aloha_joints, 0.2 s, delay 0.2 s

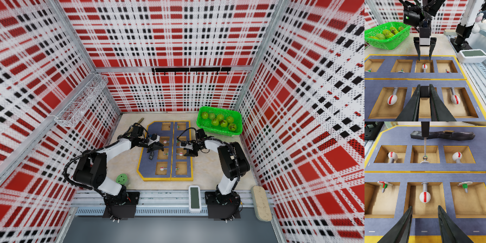R joints 19 99 53 -24 -44 -64, 282 -86 67, 0 74 -68, 100 0 0, 45. L joints -15 90 52 -21 63 56, 282 76 153, 0 -92 -39, -100 0 0, 16. Camera -123 -76 892, 65 1 -76, 0 -100 -1
[-0.256, 1.570, 0.912, -0.360, 1.100, 0.982, 0.17, 0.324, 1.728, 0.916, -0.426, -0.766, -1.110, 0.49]

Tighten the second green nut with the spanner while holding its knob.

[-0.265, 1.572, 0.915, -0.340, 1.102, 0.953, 0.00, 0.466, 1.838, 0.975, -0.356, -0.566, -0.981, 0.49]
